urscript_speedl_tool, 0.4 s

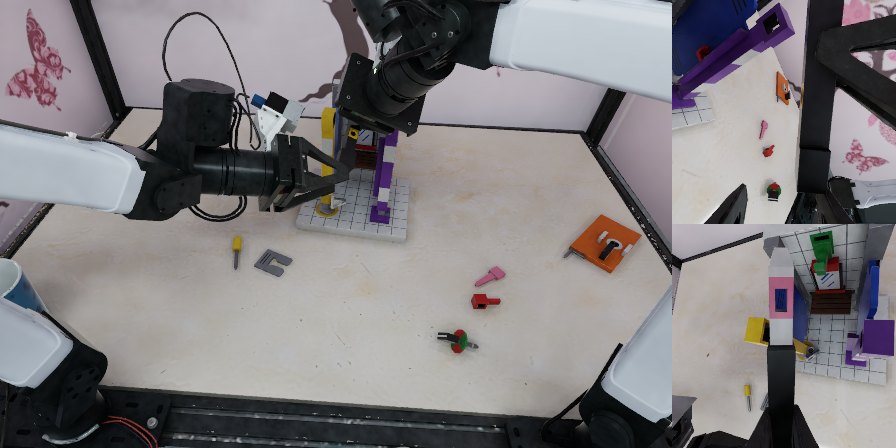R 38 298 521, -29 73 61, 92 38 -2, 14. L 5 352 456, 92 27 28, 37 -83 -42, 47. Camera 543, 2 69 72, 100 -3 0

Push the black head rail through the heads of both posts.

speedl(in_tool([-0.001, -0.002, -0.001, 0.00, 0.00, 0.00]), a=5) # right
rq_move(254) # right
speedl(in_tool([-0.005, -0.001, 0.017, 0.01, -0.02, 0.00]), a=5) # left
rq_move(127) # left
